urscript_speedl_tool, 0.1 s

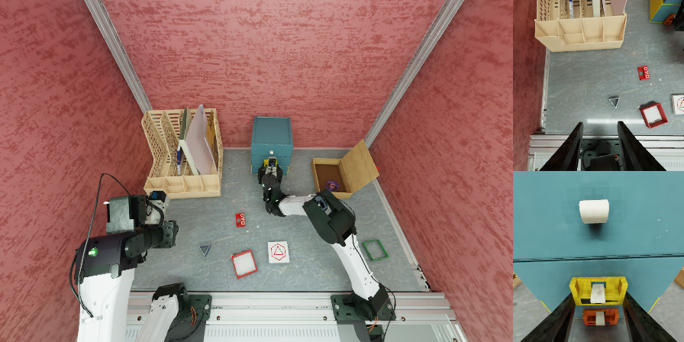R 72 705 593, 6 10 99, 100 2 -6, 59. L -262 565 224, 0 86 51, 100 0 1, 49. Camera 799, 1 78 63, 100 -1 0

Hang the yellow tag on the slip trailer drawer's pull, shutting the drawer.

speedl(in_tool([0.000, -0.004, -0.006, 0.00, 0.00, 0.00]), a=5) # right
rq_move(206) # right
speedl(in_tool([0.000, 0.000, 0.000, 0.00, 0.00, 0.00]), a=5) # left
rq_move(123) # left
